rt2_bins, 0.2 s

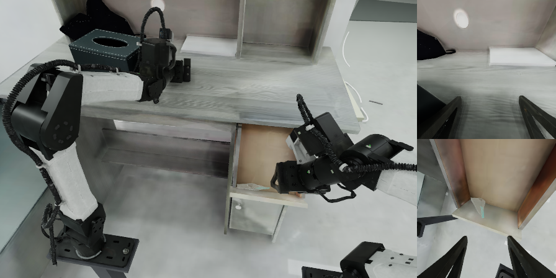R 176 -147 263, 38 34 -86, 30 -92 -24, 65. L 505 218 374, 97 6 -25, 5 -100 -1, 94. Camera -242 -23 793, 71 12 -70, 16 -99 0

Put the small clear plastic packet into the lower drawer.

0 129 134 121 131 127 130 94 128 128 128 128 128 127 0
